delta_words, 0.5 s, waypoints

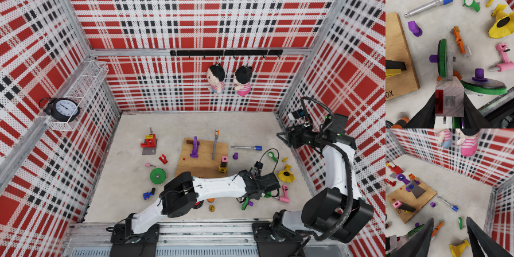R 410 598 476, -41 57 71, 87 0 50, 61. L 262 785 307, 27 86 44, 87 -2 -49, 40. Camera 880, 0 77 64, 100 0 0

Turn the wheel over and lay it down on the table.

R close 1 L left 5 down 10 away 2 tipleft 1 close 40
